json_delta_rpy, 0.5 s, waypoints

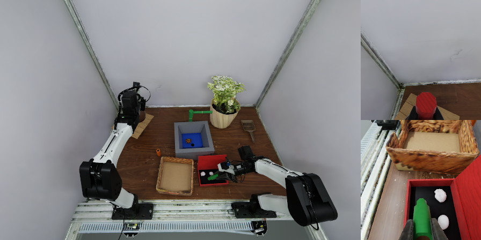R 154 -138 79, -6 86 -51, 100 6 -3, 22. L 499 304 348, 96 15 -25, 8 -96 -27, 17. Camera -121 62 873, 65 0 -76, -1 -100 -1

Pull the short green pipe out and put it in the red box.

{"right": {"position": {"x": -0.9, "y": 2.8, "z": -28.7}, "rotation": {"roll": 2.6, "pitch": -1.4, "yaw": 0.7}, "grip": 0.08}, "left": {"grip": 0.00}}
